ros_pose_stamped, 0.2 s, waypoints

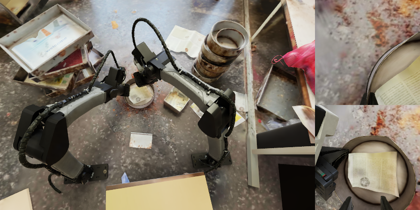R 398 18 145, 25 36 -90, 36 -90 -25, 35. L 422 116 48, 50 -14 -86, -24 -97 2, 5. Camera 52 -14 714, 36 -7 -93, -10 -99 3
right_pose: {position: {x: 0.3980, y: 0.0176, z: 0.1449}, orientation: {x: -0.961, y: -0.163, z: -0.157, w: 0.159}}
right_gripper: {position: 0.0352}
left_pose: {position: {x: 0.4223, y: 0.1162, z: 0.0480}, orientation: {x: 0.957, y: -0.112, z: 0.265, w: 0.044}}
left_gripper: {position: 0.0045}

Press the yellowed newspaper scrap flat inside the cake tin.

right_pose: {position: {x: 0.3980, y: 0.0177, z: 0.1428}, orientation: {x: -0.961, y: -0.164, z: -0.155, w: 0.160}}
right_gripper: {position: 0.0359}
left_pose: {position: {x: 0.4154, y: 0.1237, z: 0.0336}, orientation: {x: 0.962, y: -0.113, z: 0.248, w: 0.026}}
left_gripper: {position: 0.0000}
